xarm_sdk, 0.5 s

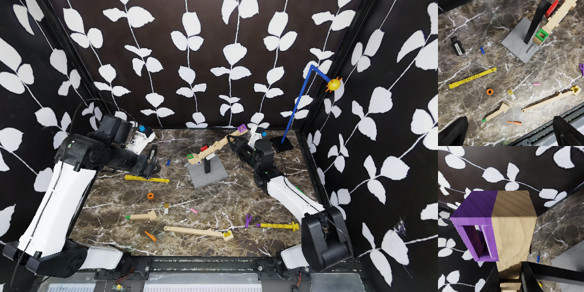R 423 -102 282, 80 59 -10, 15 -37 -92, 20. L 261 192 333, 43 -25 -87, -45 -89 4, 93. Camera -118 -48 892, 64 -1 -77, 0 -100 1
right.set_servo_cartesian([422.9, -101.8, 281.8, -96.4, -22.6, -51.2])
right.set_gripper_position(181)
left.set_servo_cartesian([260.9, 192.0, 333.2, 177.5, -29.6, -25.5])
left.set_gripper_position(850)

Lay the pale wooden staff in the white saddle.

right.set_servo_cartesian([426.8, -100.9, 278.5, -96.2, -22.4, -51.0])
right.set_gripper_position(0)
left.set_servo_cartesian([260.7, 192.1, 333.3, 177.5, -29.5, -25.5])
